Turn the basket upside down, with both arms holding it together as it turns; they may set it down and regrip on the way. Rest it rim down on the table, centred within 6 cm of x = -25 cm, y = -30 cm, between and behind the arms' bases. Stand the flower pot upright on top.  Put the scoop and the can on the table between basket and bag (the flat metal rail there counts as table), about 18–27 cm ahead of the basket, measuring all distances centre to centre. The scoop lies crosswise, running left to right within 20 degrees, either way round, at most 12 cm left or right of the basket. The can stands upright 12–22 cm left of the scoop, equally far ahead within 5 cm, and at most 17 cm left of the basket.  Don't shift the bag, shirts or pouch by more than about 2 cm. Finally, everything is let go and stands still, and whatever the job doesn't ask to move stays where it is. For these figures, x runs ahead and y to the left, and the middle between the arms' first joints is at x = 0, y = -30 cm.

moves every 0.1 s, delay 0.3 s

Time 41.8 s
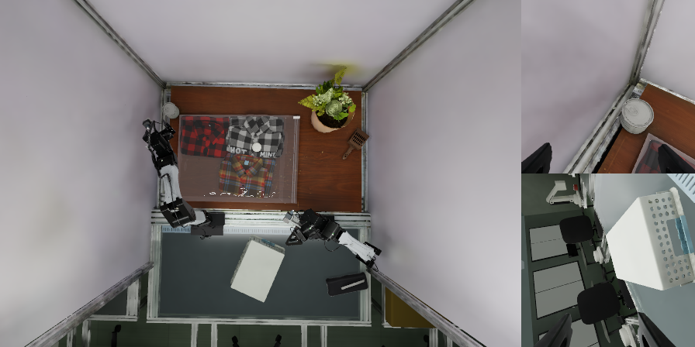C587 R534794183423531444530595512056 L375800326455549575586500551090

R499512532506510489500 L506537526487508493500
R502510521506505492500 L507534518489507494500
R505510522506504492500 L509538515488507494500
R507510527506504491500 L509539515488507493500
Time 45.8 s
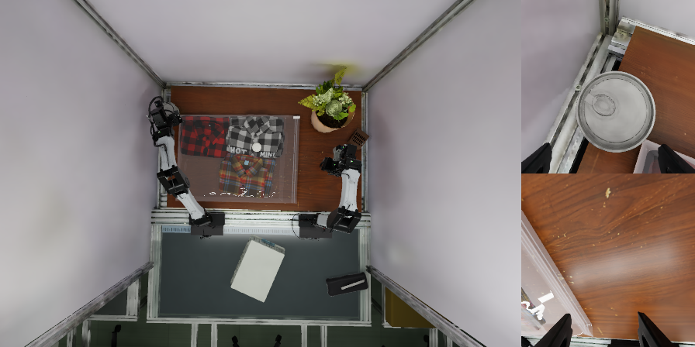C587 R589823275474596507590527466056 L378834347480578559595499533090

R540504522501508488500
R533503517500507489500
R533503517500507489500
R536503518500507488500
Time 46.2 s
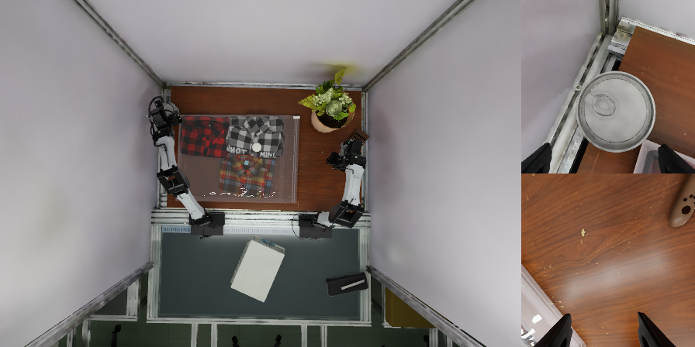C587 R598825282483598511589520460056 L378834347480578559595499533090

R542505522501509488500
R536504516500508489500
R535504514500507489500
R532504513500507489500
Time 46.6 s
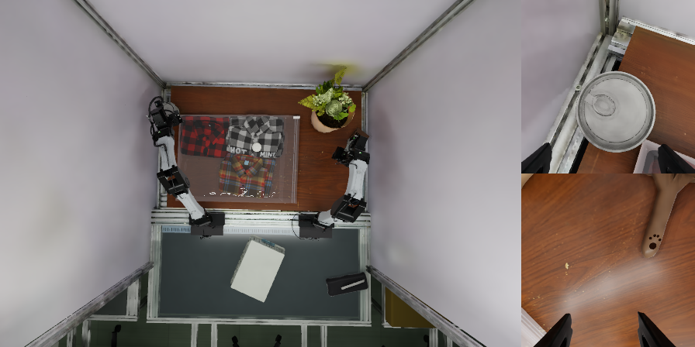C587 R608828289492599514588514454056 L378834347480578559595499533091

R533504514501507490500
R531505512500507491500
R522501507500505493500
R517502505499504493500
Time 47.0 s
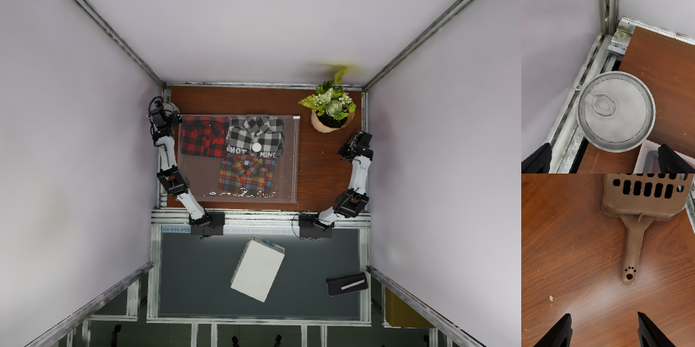C587 R617831294501599516585508448056 L378834347480578559595499533091

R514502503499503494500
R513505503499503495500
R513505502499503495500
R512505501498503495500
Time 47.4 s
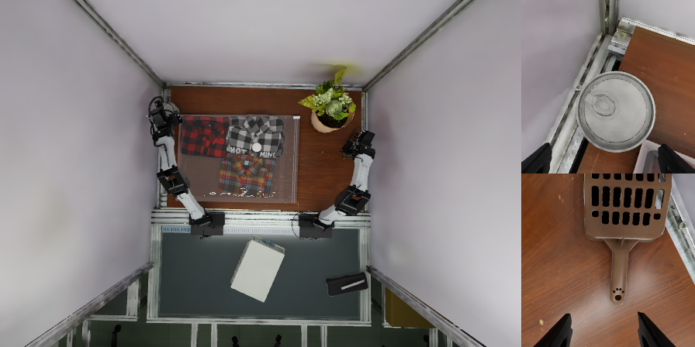C587 R623834297506598517583505444056 L378834347480578559595499533091

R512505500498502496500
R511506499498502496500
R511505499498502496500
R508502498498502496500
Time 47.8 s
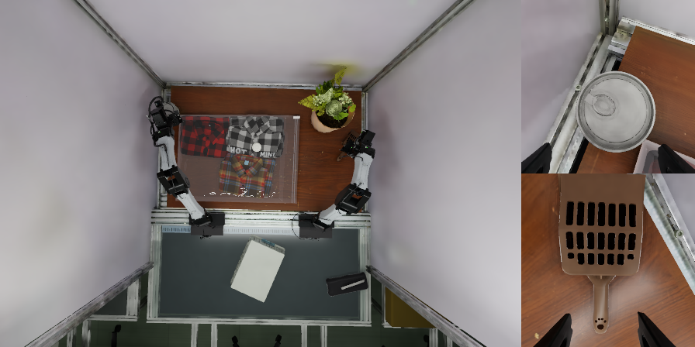C587 R625836299509598518582503443056 L378834347480578559595499533091

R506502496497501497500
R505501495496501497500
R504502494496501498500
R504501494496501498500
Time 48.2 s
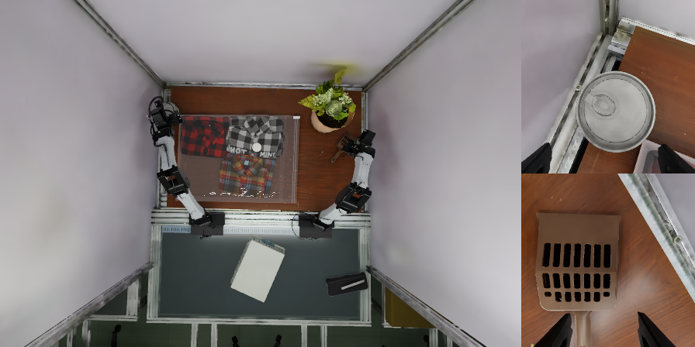C587 R627837300510598519582503442056 L378834347480578559595499533091

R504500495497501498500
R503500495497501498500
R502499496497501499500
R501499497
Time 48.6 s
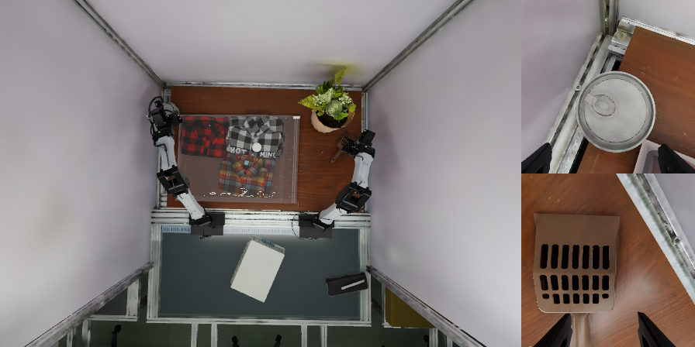C587 R627838300511598519582502442056 L378834347480578559595499533091

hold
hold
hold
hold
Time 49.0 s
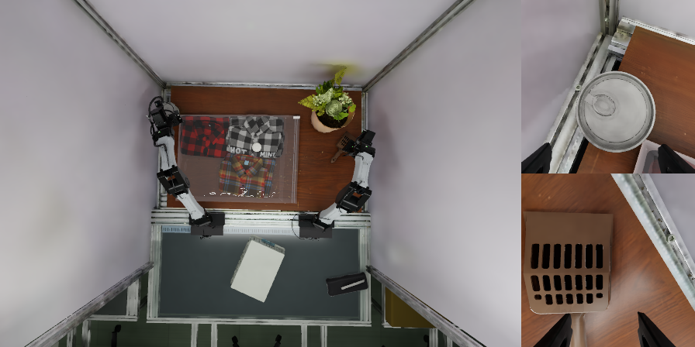C587 R628838298512598516581499442056 L378834347480578559595499533091

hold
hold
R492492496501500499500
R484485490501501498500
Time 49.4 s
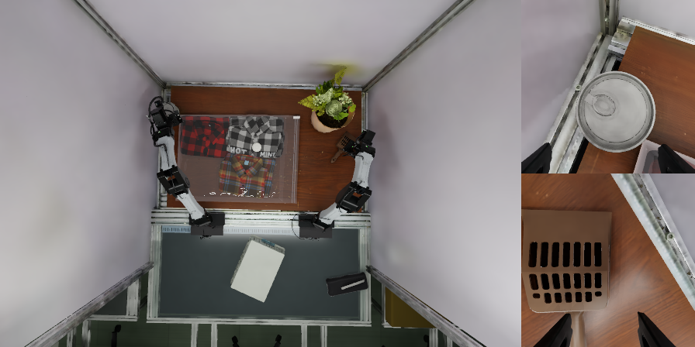C587 R628838298512598515581499441056 L378834347480578559595499533091

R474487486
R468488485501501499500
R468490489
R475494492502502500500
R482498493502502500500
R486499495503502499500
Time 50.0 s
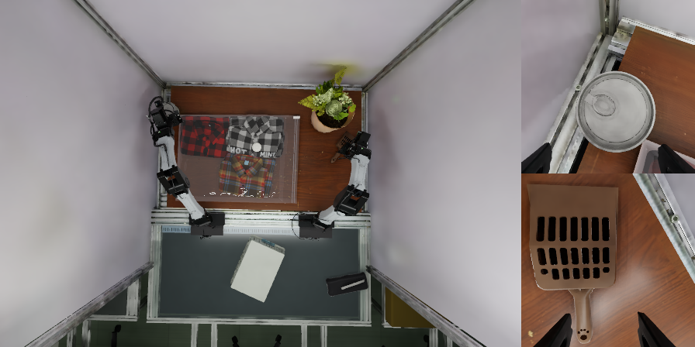C587 R621836295513598514580498440056 L378834347480578559595499533091

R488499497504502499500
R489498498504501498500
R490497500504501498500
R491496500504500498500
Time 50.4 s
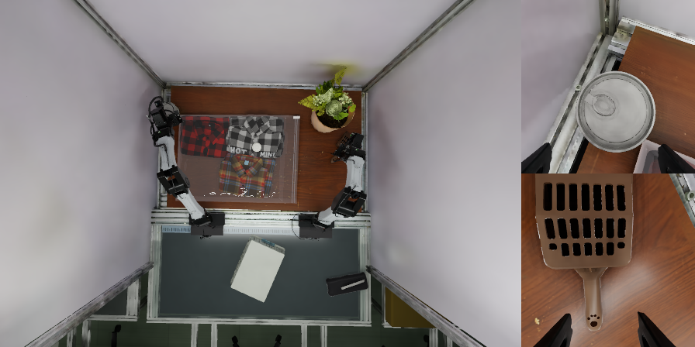C587 R615837292512599512579498439056 L378834347480578559595499533091

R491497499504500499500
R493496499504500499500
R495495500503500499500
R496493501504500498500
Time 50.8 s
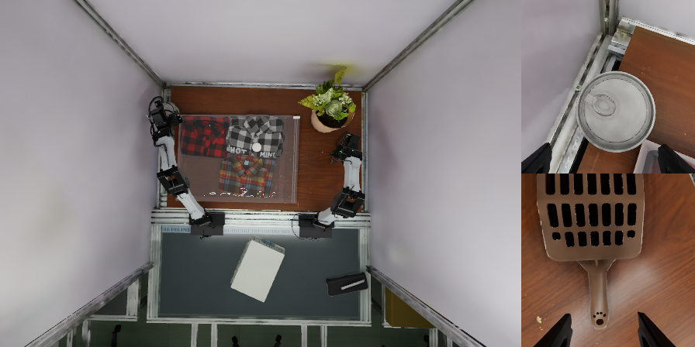C587 R612839291512599512579498438056 L378834347480578559595499533091

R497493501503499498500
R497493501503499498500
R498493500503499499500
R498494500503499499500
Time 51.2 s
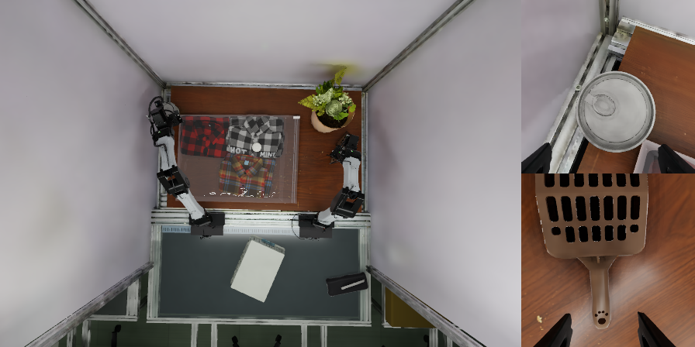C587 R612839291512598512578498438056 L378834347480578559595499533091

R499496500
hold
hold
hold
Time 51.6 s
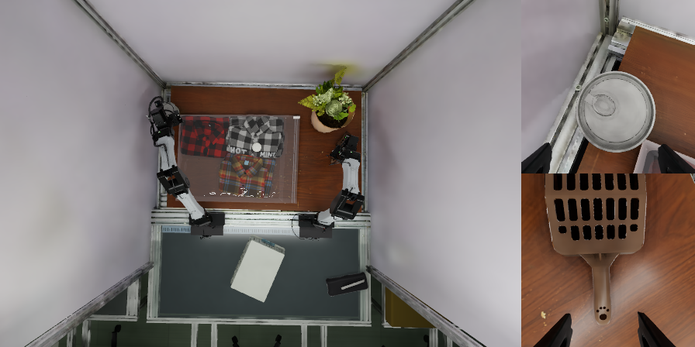C587 R611838291513598515578499438056 L378834347480578559595499533091

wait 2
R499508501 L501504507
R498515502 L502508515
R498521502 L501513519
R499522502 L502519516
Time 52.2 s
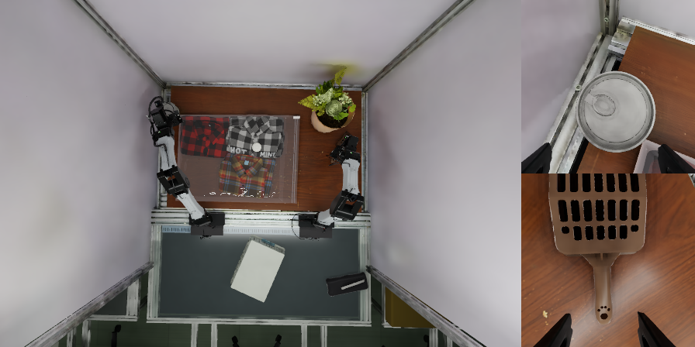C587 R611838291513598516579499438056 L378834347480578559595499533091

R501522502 L501521510
R501519501 L500515505
R501518500 L499511505
R501517500 L499509505
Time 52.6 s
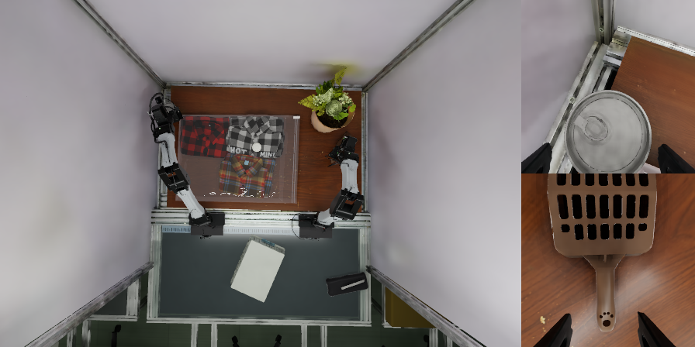C587 R610841292513598517579500439056 L378836353481577560595499532091

R501518500 L498509506
R500518499 L498512505
R500518499 L498514505
R500516498 L499513504
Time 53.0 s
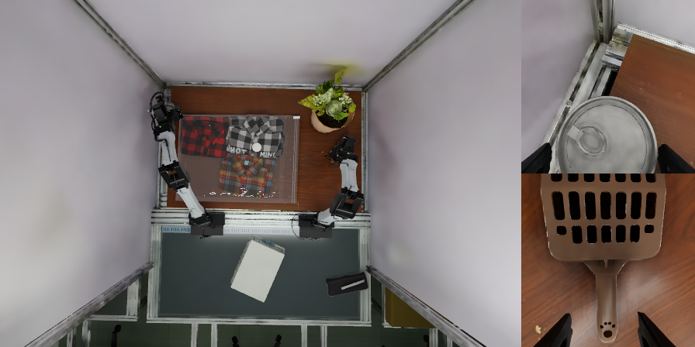C587 R610843292514597518579500439056 L378838355481578560595499532091

R500514499 L500510502
R500512498 L500507500
R500511498497501501500 L500505500
R500511498497501501500 L500505500
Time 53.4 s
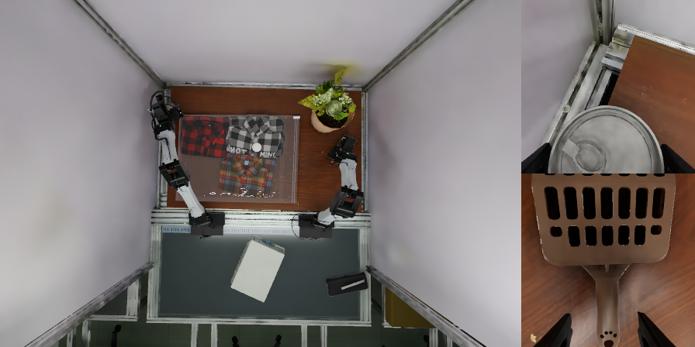C587 R610845292514597518579500439056 L377840357481578560595499532091

R500511497497501501500 L500506499
R500509498 L500506499
R500504499 L500505499
R501504499 L500503499
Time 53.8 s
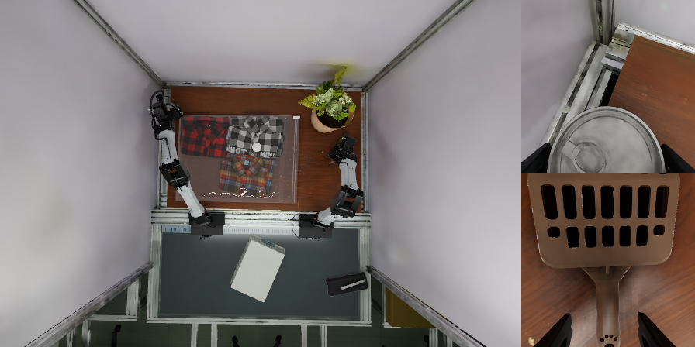C587 R610847292513598517579500439056 L377840357481578560595499532091

R501504499
R500504499
R500504499
R500503499499500500460 L501500500500500500460
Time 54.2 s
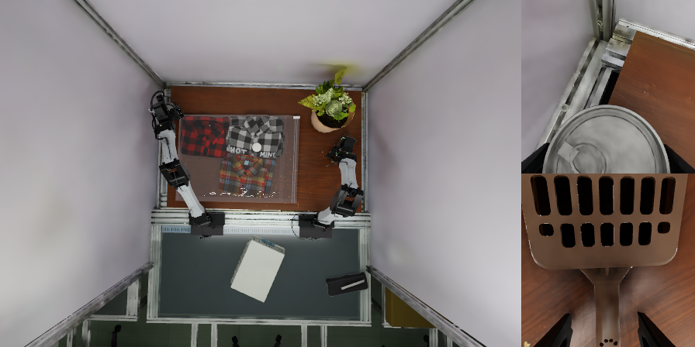C587 R610847292513598516579500439056 L377842357481578559595498532091

R501504499499500500460 L501500500500501500460
R501503498498500500462 L500500500500500500460
R501503497498500500462 L500500500500501500460
R501503497498500500462 L500500500500501500460
R501492497 L499488502502501501490
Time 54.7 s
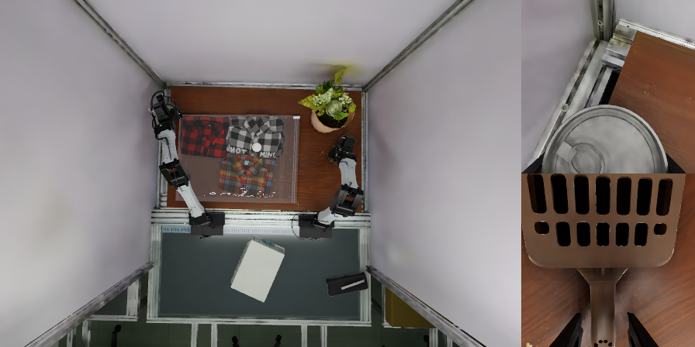C587 R610848292513598517579500438038 L377842357481578559595499532076

R501480497 L499476505505500502490
R499462496 L498456506507500503490
R497445496499499500490 L498437506509500503490
R486443489501495499490 L503426502509502503490
R487453490502495499490 L502427504510502504490
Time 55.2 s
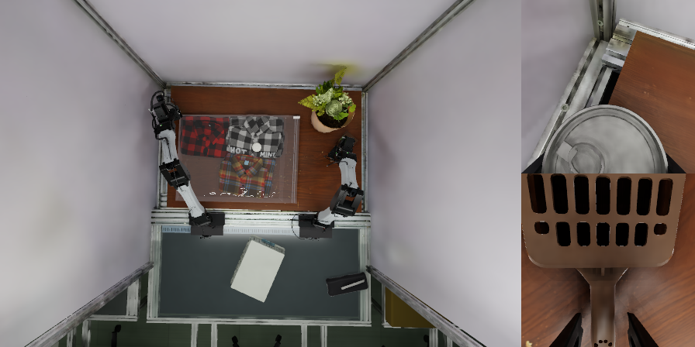C587 R610847292513598516579500438038 L377842357481578559595499532076

R478461482502491500490 L506419502512504504490
R484476484501493500490 L504426505512504504490
R478477478500490500490 L508425502512505504490
R482478484501492500490 L507435502510505504490
